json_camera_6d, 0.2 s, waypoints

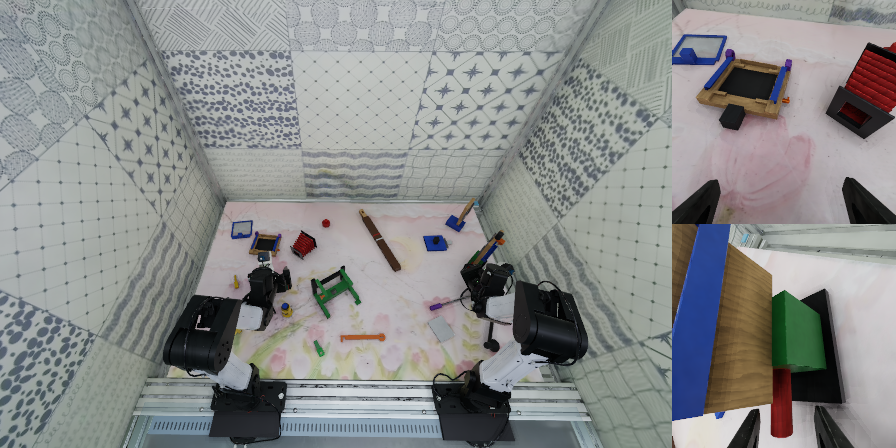R 481 167 973, 20 -31 93, 50 85 17, 37. L -221 166 957, -6 -36 93, 99 -11 2, 87. Camera 906, 0 -62 -78
{"right": {"position": [0.481, 0.167, 0.973], "rotation": [0.843, -0.433, -0.319, 0.501, 0.848, 0.174], "gripper": 0.037}, "left": {"position": [-0.221, 0.166, 0.957], "rotation": [-0.091, -0.927, -0.363, 0.994, -0.106, 0.021], "gripper": 0.087}}

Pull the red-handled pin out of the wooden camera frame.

{"right": {"position": [0.482, 0.163, 0.975], "rotation": [0.834, -0.441, -0.331, 0.511, 0.843, 0.165], "gripper": 0.036}, "left": {"position": [-0.221, 0.166, 0.957], "rotation": [-0.091, -0.927, -0.363, 0.994, -0.106, 0.021], "gripper": 0.087}}
